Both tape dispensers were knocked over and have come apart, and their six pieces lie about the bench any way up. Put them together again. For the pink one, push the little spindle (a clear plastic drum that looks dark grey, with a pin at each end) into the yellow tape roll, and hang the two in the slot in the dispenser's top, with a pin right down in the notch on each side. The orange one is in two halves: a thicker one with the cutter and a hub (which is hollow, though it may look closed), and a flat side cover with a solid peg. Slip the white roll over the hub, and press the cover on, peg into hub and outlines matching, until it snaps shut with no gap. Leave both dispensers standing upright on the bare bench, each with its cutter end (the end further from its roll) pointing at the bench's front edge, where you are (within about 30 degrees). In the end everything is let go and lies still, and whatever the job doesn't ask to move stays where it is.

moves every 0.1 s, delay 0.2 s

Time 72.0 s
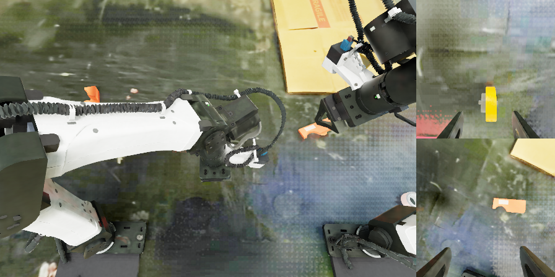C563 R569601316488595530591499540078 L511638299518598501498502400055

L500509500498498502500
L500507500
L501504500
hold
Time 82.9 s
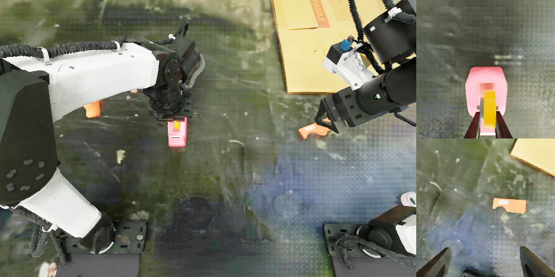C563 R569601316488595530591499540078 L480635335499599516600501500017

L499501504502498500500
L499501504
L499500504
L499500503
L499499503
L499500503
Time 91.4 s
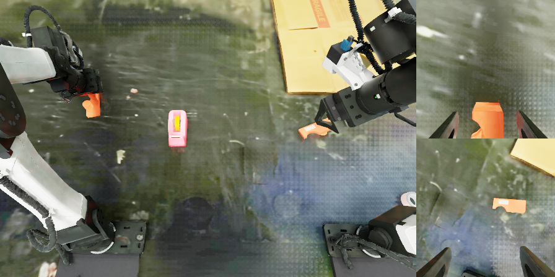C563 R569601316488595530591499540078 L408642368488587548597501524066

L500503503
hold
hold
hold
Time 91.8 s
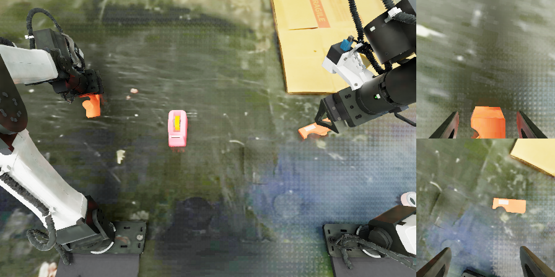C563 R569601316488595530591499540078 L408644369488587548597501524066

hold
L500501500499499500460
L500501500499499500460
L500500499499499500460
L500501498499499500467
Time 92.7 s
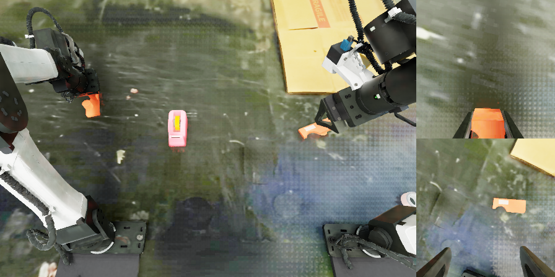C563 R569601316488595530591499540078 L408644369488587548597501524032

L521467491499505500490
L539458484499509500490
L564456475499516500490
L578460468498520500490
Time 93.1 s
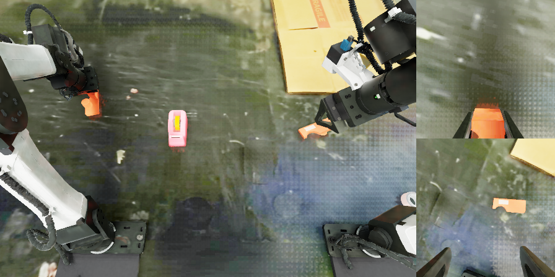C563 R569601316488595530591499540078 L410641369489588547597500523032

L584474461496523500490
L583484459495524500490
L581489460496525500490
L580490461498526500490
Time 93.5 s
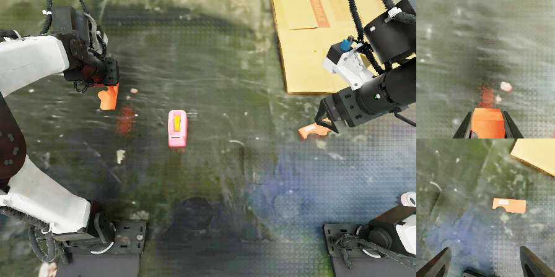C563 R569601316488595530591499540078 L434627364499586550600500502032

L580491463499526500490
L580493463499527500490
L580497464499528500490
L580499464500528500490
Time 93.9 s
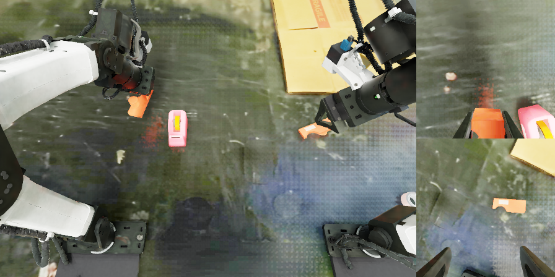C563 R569601316488595530591499540078 L462624356513587548597500474032

L580501466500528500490
L581504468501528500490
L581509472501527500490
L582511474501526499490
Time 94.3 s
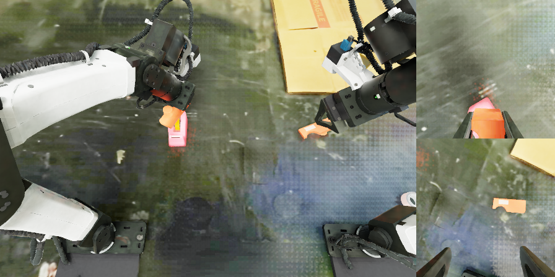C563 R569601316488595530591499540078 L490624345526587541585500447032

L583513476502525498490
L584513477502524498490
L578514478502521498490
L572514479502519497490
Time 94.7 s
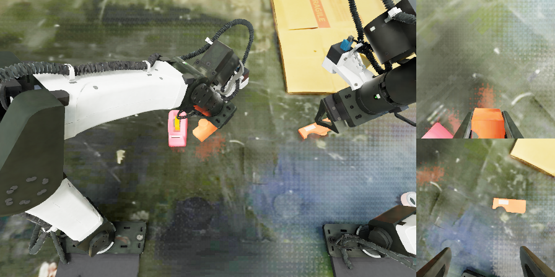C563 R569601316488595530591499540078 L516631335533589531568500426032

L554510484501515497490
L540506489501511497490
L523500494501508497490
L513496497501506497490
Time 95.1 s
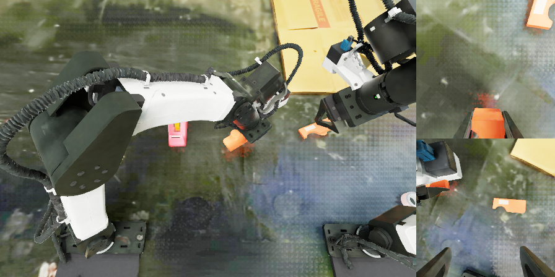C563 R569601316488595530591499540078 L536637329538589525555500416032

L508496497501505498490
L508496497501505498490
L508496497501505498490
L507497496501505498490
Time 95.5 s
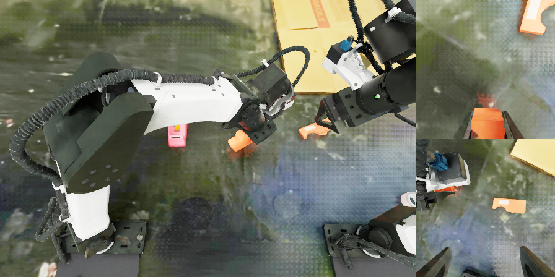C563 R569601316488595530591499540078 L539638329539589525553500415032

L506497496501504498490
L505498497500503498490
L503499498
hold
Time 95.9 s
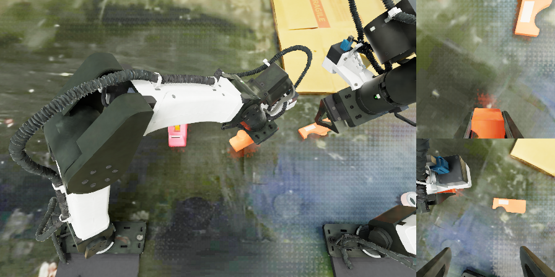C563 R569601316488595530591499540078 L540637328540588524551500414032

hold
hold
hold
hold
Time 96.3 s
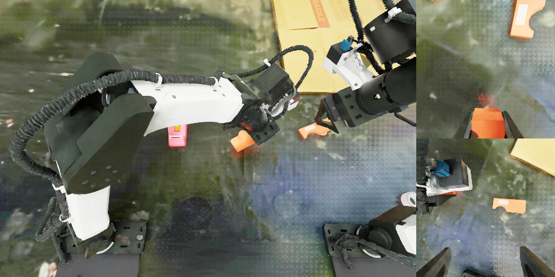C563 R569601316488595530591499540078 L541637328542588523549500413032

L499505500
L499510500500500501490
L499514500
L497518499
L496520498
L495519498500500503490
L495519497500501503490
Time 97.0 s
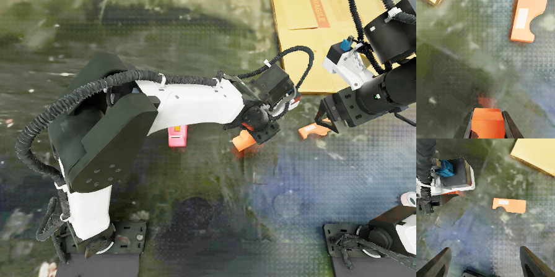C563 R569601316488595530591499540078 L543638328543587524549500413032

L494519497500501503490
L494520497499501504490
L494517497499500504537
L494514497499500503537
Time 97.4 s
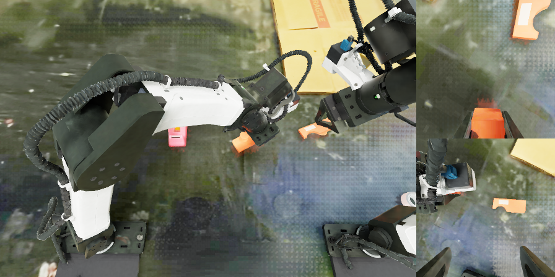C563 R569601316488595530591499540078 L543640329543587524549500413032

L494511497500500503530
L494510497
L493511496499500503500
L492511496499500503500
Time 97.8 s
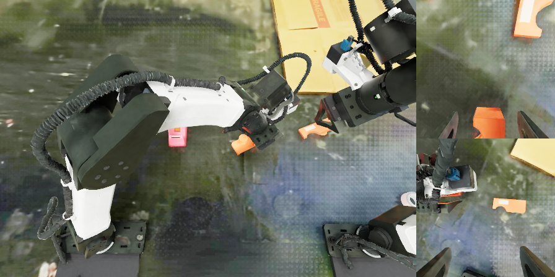C563 R569601316488595530591499540078 L543642329543587524548500412068

L493510497499499503500
L495506498
L498503500
L498502500
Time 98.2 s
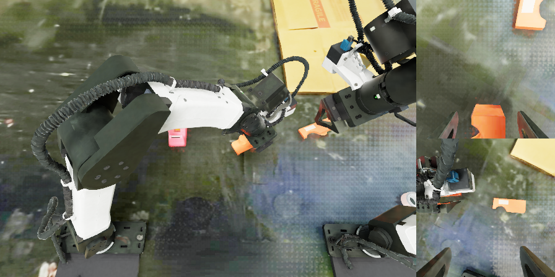C563 R569601316488595530591499540078 L542644328542588523548500412068

L498502500
L498502500
L499502500
hold
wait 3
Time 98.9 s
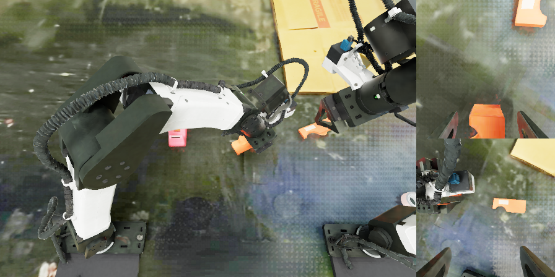C563 R569601316488595530591499540078 L541644327541588523548500412068

R509505494498502499500 L495491498
R518511488496504498500 L491482496
R537521477493511497500 L485467492
R552528467492516497500 L480450490
R561533461490523497500 L482432491
R564535459490527497500 L484425493
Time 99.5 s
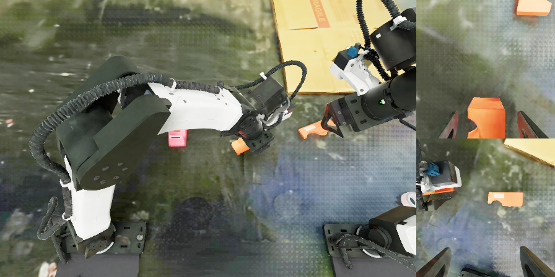C563 R575605313491596528594499533078 L539644326539589522548500412068

R563536460489532498500 L489437496
R562536461489535500500 L493447499
R557534464490537501500 L494463500
R554532467491537502500 L493473499
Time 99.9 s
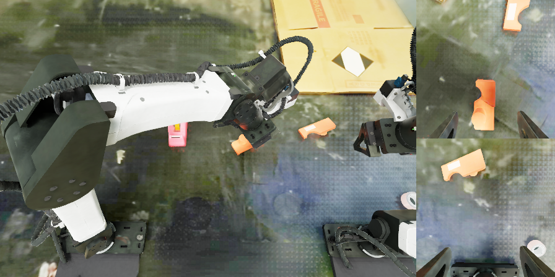C563 R597616302502598520600498497078 L536627324541588523548501412068

R550530469493536503500 L494476500
R551530472494537503500 L497475502502500497500
R545530472493534505500 L499474503502500496500
R540529473493530506500 L501475503503500496500
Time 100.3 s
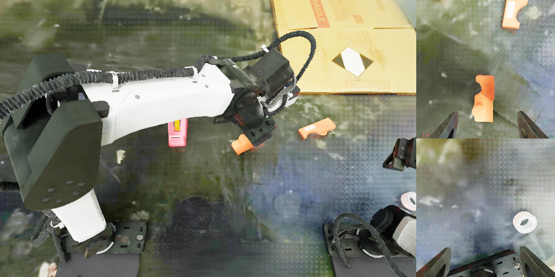C563 R616625290507599508587498451078 L535626323538590521548500412068

R529523479495522506500 L502482502502500497500
R520518483496515505500 L500493501
R509512491498507503500 L499502500
R502508494498502502500 L499504500
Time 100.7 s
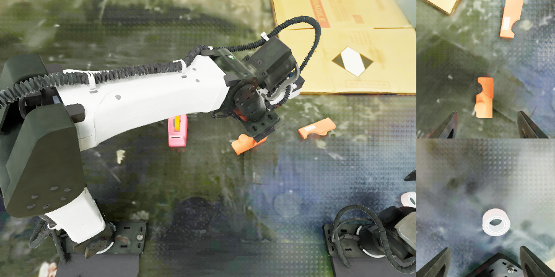C563 R629633282502600500565498424078 L536618323542588524548501412068

R498505497 L500504500
R496505496498499503500 L500503500
R495505496498499503500 L500503501
R495505496498499503500 L500503501
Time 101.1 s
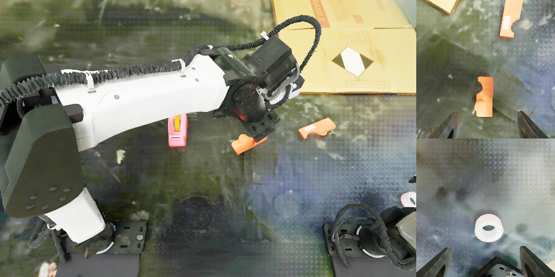C563 R631634281503600500561498421078 L535618323541588523548501412068

R496505496498499503500 L500503501
R497503497 L500503501
R498502498 L500503501
R498501498 L500503501
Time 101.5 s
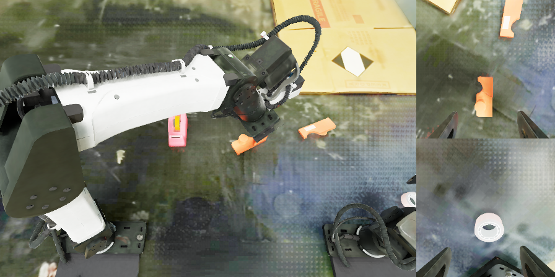C563 R631635280501600499562499421078 L535618323541588523548501412068

R498500498 L500503500
L500503500
L500503500
L500503500
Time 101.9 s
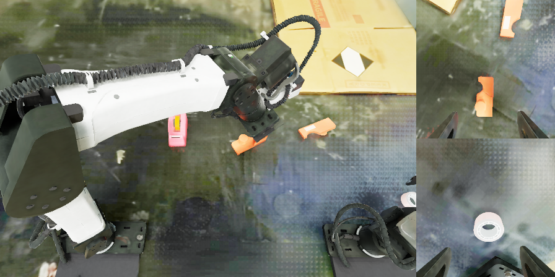C563 R630636280500600498562499422078 L535618323541588523548501412068

R504506500501500499500 L500503500
R508513500503500498500 L500503500
R508513501503500497500 L500503500
R508513503503500497500 L500502500
R507512506503499497500 L500502500
R506513505502500498500 L500502500
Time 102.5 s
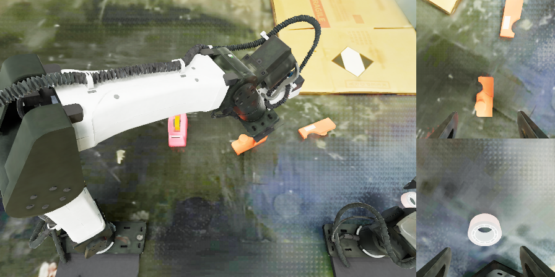C563 R631639278500600498561499421078 L535618323541588523548501412068

R505511504 L500502500
R505509504 L500502500
R504508503502500499500
R503509502
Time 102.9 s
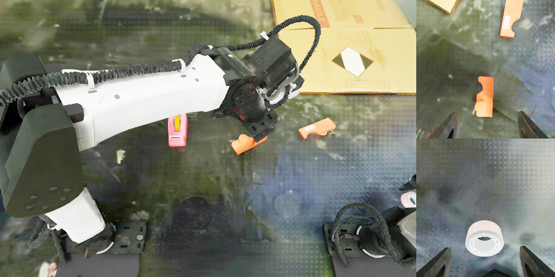C563 R631642278500600498562499421078 L535619323541588523548501412068

R502509502501500500500
R502507503
R503504504
R503502505
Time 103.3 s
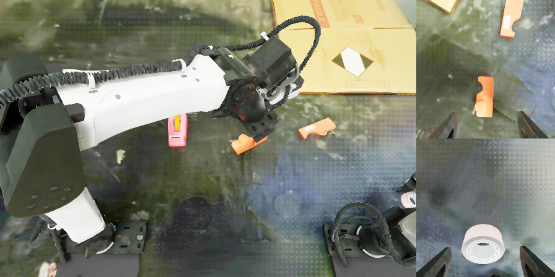C563 R630645278499600498561499421078 L535619323541588523548501412068

R503501504
R502501504
R502501504
R501501503
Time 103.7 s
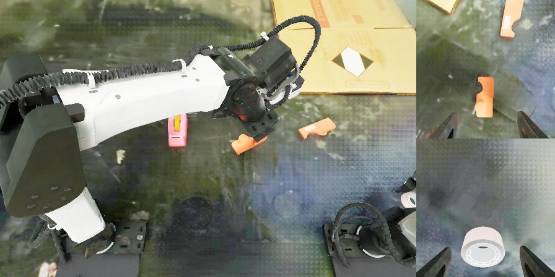C563 R631645278500600498561499421078 L535619323541588523548501412068

hold
hold
hold
hold
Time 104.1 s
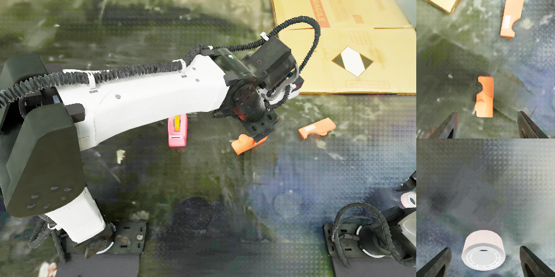C563 R631646278500600499561499421078 L535619323541588523548501412068

hold
R500500500500500500460
R500500499500500500460
R500500499500500500460
R499500500500500500460
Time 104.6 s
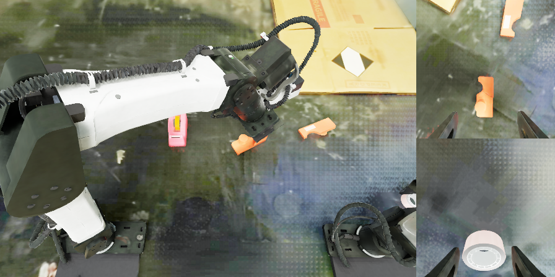C563 R631646279500600499561499421051 L535619323541588523548501412068

R499500500500500500460
R499500500500500500460
R499490500 L485500494498498503500
R498479500500499500490 L469499488495496506500
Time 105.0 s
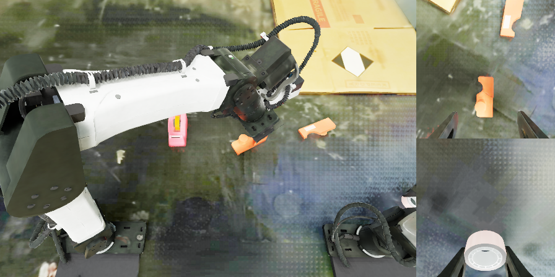C563 R631646279500600499561499421043 L535619323541588523548501412068

R486471505498485500490 L445489481494493508500
R475465512497472499490 L427473476493490508500
R464471515495457499490 L415458472494487507500
R458478511492449499490 L411456470494484507500
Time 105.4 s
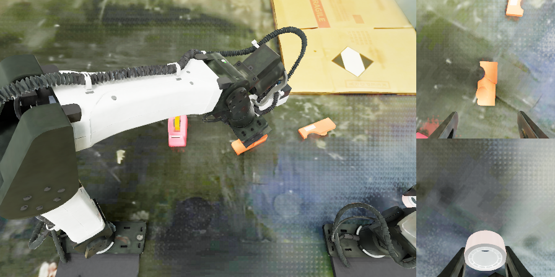C563 R629642280500600499567500426043 L526622321534592520551500414068

R459485508490445497490 L408464466492482509500
R463486508491443495490 L406470464490480511500
R467487510493444493490 L407472464490477511500
R469487512494445492490 L408472464490475510500
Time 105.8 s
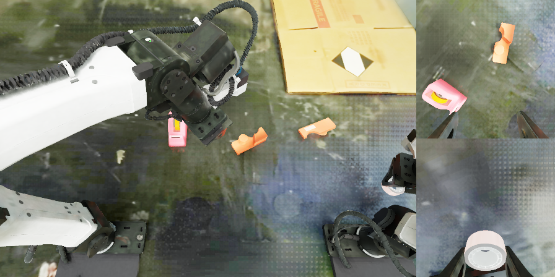C563 R614638287500600496596498473043 L501608315528594522562499422068

R469486516496445491490 L416473467492474507500
R469486520497444491490 L424474471493473506500
R466487521496444490490 L443477476495478504500
R464487523496444489490 L459479481497482502500
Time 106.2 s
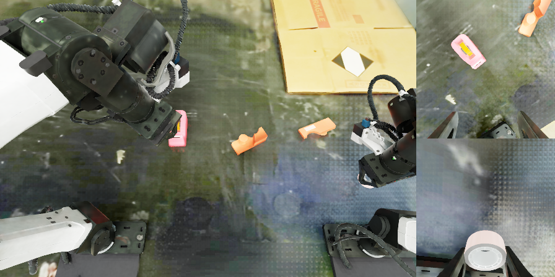C563 R600636292508600494594495535043 L475600310517596522580499440068

R458486526496443487490 L477483485499489501500
R454486529497444487490 L486487487500494501500
R447486532496445486490 L492489489500496501500
R444485534496446485490 L493489490501497500500
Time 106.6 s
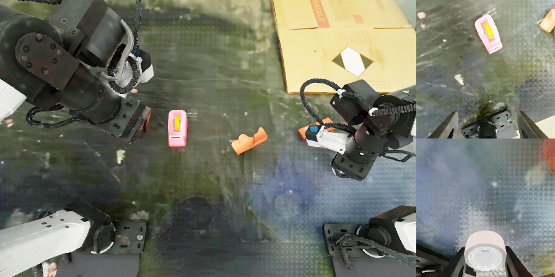C563 R584635299517598497555493583043 L464597308512597522589500454068

R441484535496450483490 L494488491501497500500
R442484534496452482490 L494488491501497500500
R443485533497458482490 L495490492501497500500
R444485532497462483490 L496494494
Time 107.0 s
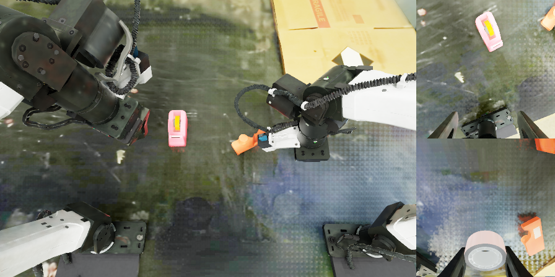C563 R561633310526596505501494600043 L464596307511597521589500454068

R452487528498469484490 L498499497
R461488524499475486490
R476490516499482487490
R485491513500487489490
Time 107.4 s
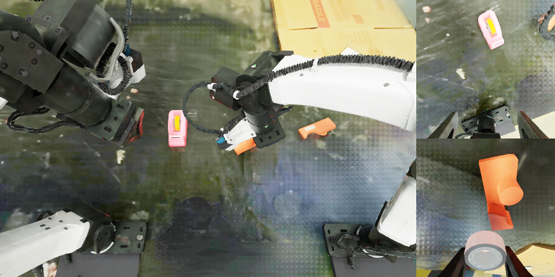C563 R538631321530594515465496594043 L462594305511597522590500457068

R497492507500491490490
R505493503500494491490
R509494500500496492490
R508494501501497492490
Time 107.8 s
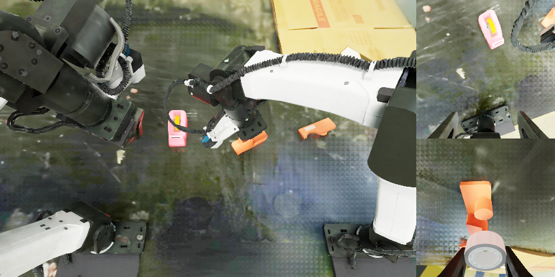C563 R530630325532593518455498589043 L462594305510597522590500457068

R507494501501497493490
R507494501501497493490
R505496501501497494490
R504498501500498496490
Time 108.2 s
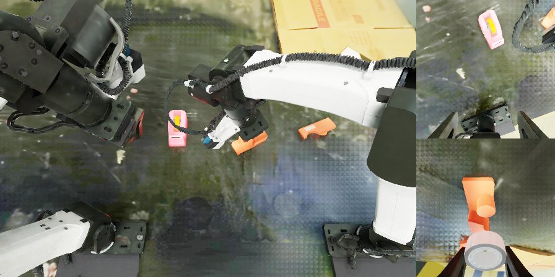C563 R531630324534592518454499589043 L462594305510597522590500457068

R502499501
hold
hold
hold
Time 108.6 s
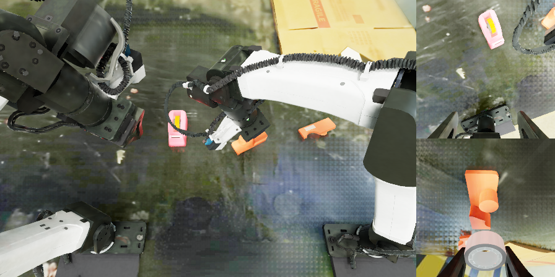C563 R532629325538591519452501588043 L462594305510597522590500457068

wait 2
R493505497500501501490
R488509495501502501490
R487510494
R486510494501503501490
R487508496501504502490
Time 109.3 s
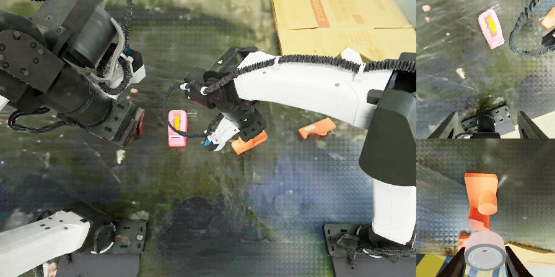C563 R531630324538590519451502587043 L462594305510597522590500457068

R487507497501504502490
R490507495501504502490
R491506494501504501490
R494507495501504501490
